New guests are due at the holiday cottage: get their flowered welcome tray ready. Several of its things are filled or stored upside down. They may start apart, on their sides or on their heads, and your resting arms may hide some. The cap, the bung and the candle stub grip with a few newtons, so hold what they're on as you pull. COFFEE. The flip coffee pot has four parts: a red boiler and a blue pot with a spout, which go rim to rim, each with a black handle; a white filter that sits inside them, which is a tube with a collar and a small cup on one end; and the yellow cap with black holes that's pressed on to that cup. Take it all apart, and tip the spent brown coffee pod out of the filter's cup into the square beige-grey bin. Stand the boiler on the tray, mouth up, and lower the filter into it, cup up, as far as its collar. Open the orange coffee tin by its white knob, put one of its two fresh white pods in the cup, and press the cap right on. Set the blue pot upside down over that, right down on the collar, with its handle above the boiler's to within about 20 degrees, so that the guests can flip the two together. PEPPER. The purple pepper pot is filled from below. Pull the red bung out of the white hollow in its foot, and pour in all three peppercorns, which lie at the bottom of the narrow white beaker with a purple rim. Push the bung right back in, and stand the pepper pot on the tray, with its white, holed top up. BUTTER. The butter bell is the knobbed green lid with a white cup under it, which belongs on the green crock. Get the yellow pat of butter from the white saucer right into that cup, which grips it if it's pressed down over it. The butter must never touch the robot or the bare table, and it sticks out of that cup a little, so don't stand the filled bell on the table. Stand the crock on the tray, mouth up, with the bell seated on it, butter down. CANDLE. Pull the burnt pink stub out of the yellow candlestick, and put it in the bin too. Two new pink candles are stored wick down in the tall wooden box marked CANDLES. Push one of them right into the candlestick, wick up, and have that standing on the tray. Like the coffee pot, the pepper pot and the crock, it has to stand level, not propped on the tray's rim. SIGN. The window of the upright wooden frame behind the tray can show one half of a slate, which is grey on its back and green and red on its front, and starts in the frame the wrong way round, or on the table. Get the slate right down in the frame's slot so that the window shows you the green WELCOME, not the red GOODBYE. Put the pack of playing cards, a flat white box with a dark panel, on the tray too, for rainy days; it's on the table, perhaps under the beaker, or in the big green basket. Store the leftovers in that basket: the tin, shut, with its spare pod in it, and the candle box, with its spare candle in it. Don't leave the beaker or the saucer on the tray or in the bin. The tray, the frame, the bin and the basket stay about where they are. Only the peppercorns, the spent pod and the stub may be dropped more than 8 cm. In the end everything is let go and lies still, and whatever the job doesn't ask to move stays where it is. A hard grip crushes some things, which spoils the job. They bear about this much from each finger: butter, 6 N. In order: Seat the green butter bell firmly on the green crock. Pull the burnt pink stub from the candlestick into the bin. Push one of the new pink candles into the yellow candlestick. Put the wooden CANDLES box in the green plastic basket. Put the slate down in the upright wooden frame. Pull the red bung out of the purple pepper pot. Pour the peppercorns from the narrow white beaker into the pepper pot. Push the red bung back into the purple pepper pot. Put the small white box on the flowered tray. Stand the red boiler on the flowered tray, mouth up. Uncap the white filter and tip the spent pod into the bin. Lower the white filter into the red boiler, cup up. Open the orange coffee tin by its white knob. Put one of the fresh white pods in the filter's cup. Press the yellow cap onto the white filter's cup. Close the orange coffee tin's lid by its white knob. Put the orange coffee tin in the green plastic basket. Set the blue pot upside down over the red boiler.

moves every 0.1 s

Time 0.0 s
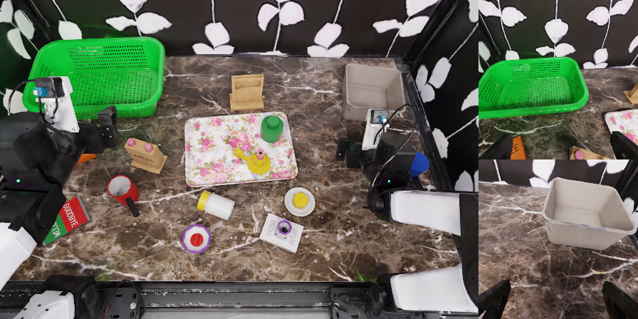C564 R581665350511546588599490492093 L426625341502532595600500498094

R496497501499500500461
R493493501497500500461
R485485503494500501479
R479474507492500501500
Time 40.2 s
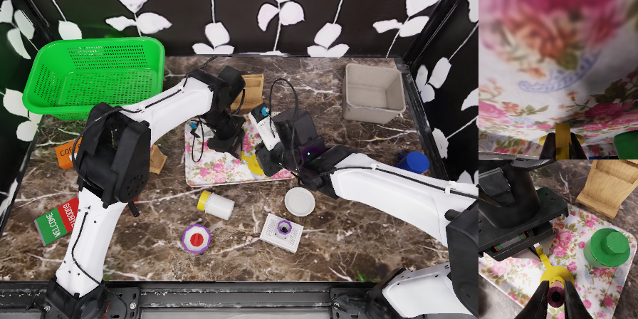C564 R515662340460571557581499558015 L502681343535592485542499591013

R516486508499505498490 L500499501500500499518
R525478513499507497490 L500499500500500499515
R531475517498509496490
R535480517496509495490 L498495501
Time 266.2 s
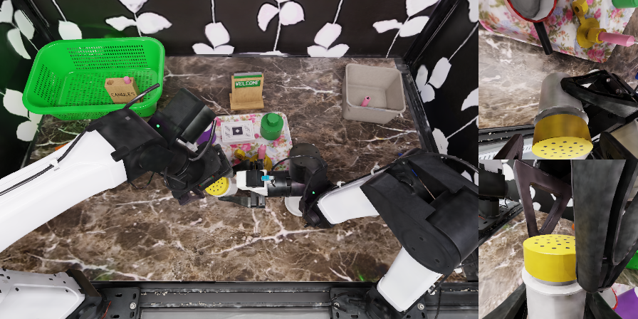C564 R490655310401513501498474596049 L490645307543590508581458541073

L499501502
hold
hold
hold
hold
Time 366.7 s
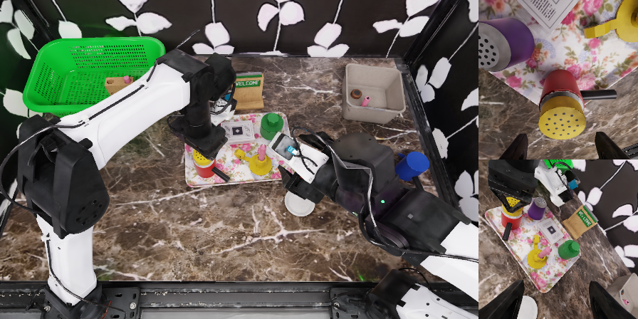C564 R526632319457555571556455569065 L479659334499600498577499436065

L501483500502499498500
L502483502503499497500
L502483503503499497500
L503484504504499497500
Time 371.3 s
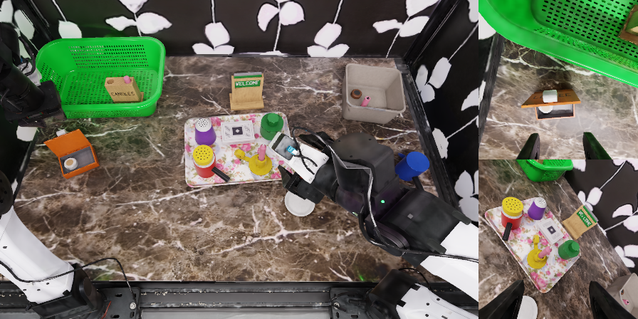C564 R526632319457555571556455569065 L392650349494599515592499540042

L487522502497496499500
L489522501497496499500
L489522501497496499500
L490520501497496499500
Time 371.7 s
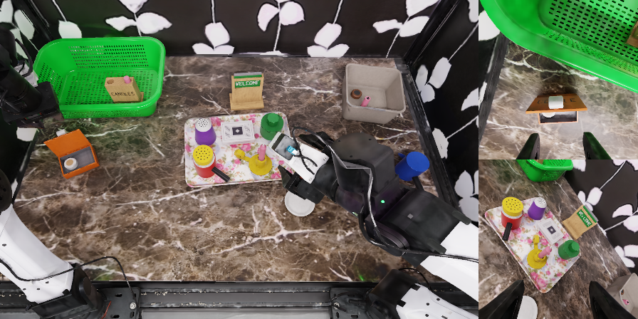C564 R526632319457555571556455569065 L389652350494599515591499542042

L492519500497497499500
L494518500497498499500
L495517500497499499500
L495517499497499499500
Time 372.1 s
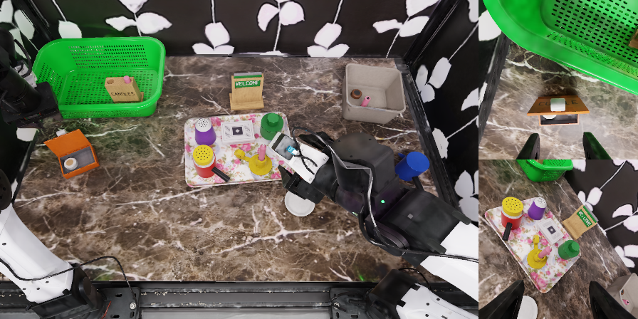C564 R526632319457555571556455569065 L389653350494599515590499543042

L495517499497499499500
L496515499497499499500
L498510499
L500503500
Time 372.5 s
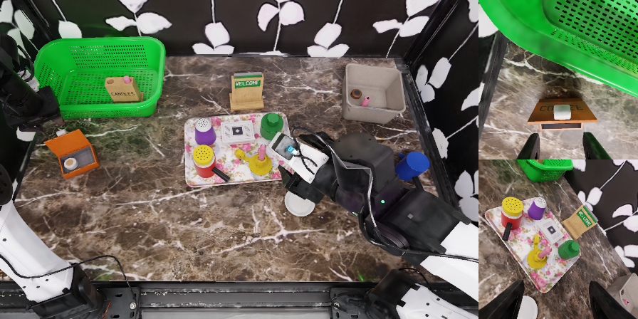C564 R526632319457555571556455569065 L388657350495599512590499544042

hold
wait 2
L501507501
L501514502501501501500
L501515503
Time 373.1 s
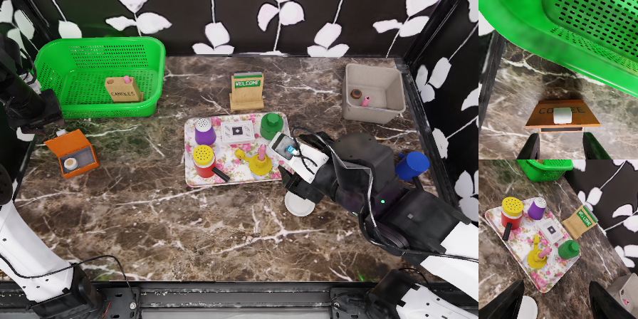C564 R526632319457555571556455569065 L388660350495599511590500544042

L500514504
L499509507
L500510506
L500510505
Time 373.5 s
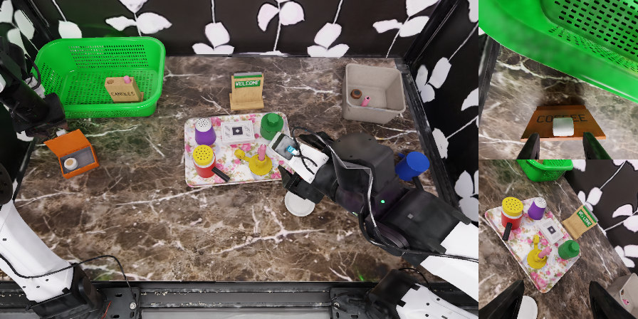C564 R526632319457555571556455569065 L387663350494599513590499544042

L500510504
L499510503
L498510502
L499508502
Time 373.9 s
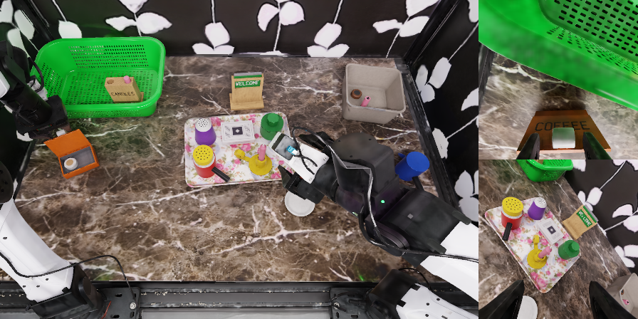C564 R526632319457555571556455569065 L387665351494599513590499544042

L499505502
L499503501
L499502501
L499502500
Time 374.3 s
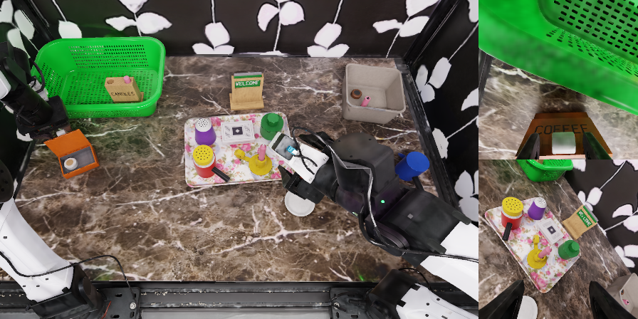C564 R526632319457555571556455569065 L387666351494599513590499544042

hold
hold
L499501500499500500467
L500501500500500500467
L500500500500500500483
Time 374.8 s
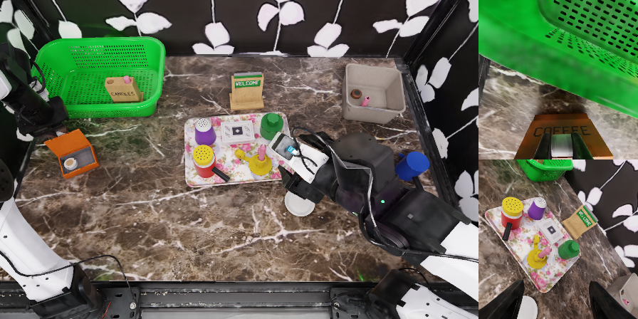C564 R526632319457555571556455569065 L387667352494599513590499544020

L500499499500500500491
L500499499500500500491
L500499499500500500491
L503495497
L505491494
L508490488
L510487484501500500490
L513488479502500500490
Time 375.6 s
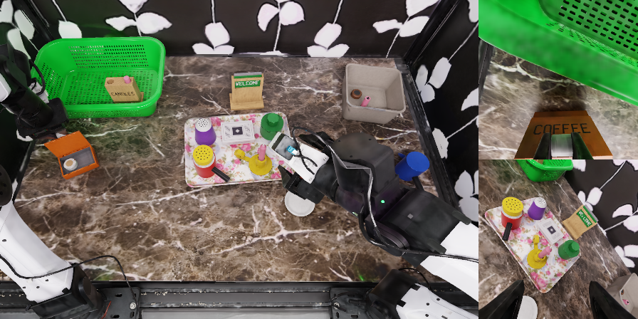C564 R526632319457555571556455569065 L388666349494599514590499544020

L514490478
L514493480503500501490
L512496482503500502490
L511499485504500502490
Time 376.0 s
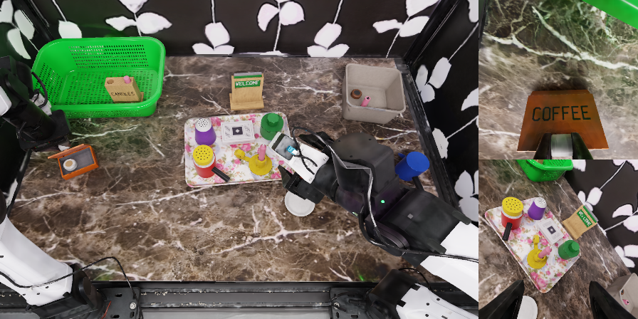C564 R526632319457555571556455569065 L392666340495599512590499543020

L509500489505499502490
L507500492507499503490
L506500494508498503490
L505501497508498504490
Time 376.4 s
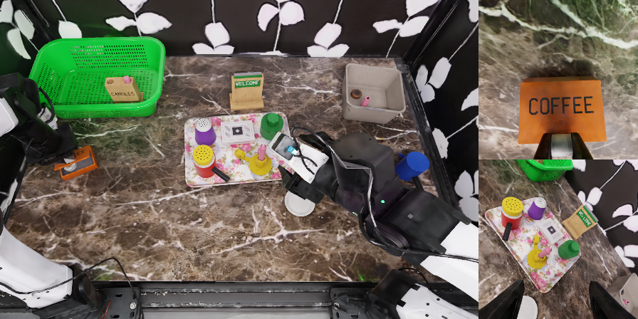C564 R526632319457555571556455569065 L395671334495599513590499543020

L504502499508498504490
L503499503507499503490
L502498504507499503490
L502497505507499503490
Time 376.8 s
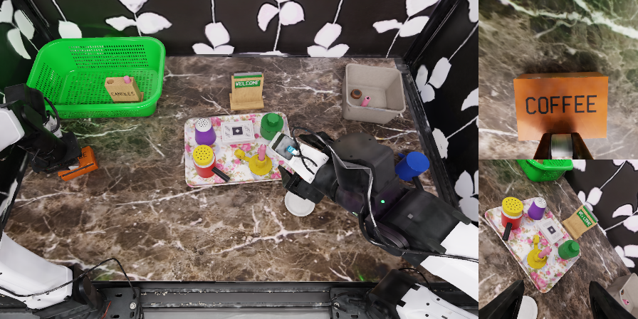C564 R526632319457555571556455569065 L396675332494599514590499543020

L502498505507499503490
L501496506506499503490
L501496506506499502490
L501496506506499502490
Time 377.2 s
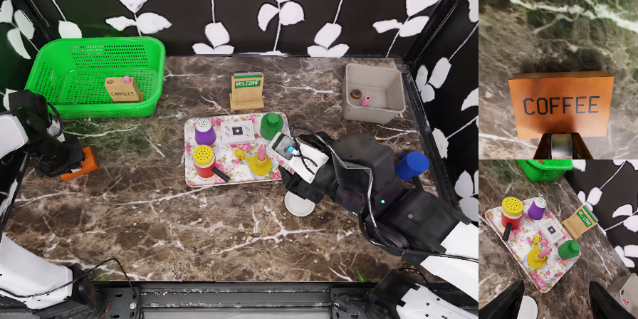C564 R526632319457555571556455569065 L396677331493599516590499543020

L501498505506499502490
L502500505505499502490
L502500505504499502490
L502500505503499501490
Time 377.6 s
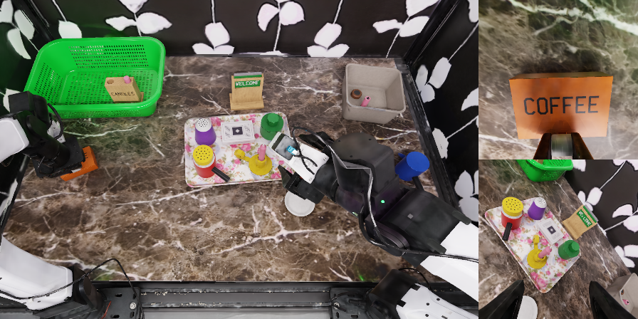C564 R526632319457555571556455569065 L396677331492598518590499543020

L502499505503499501490
L501499505503499501490
L502499505503499501490
L502499505503499501490
L502499505503499501490
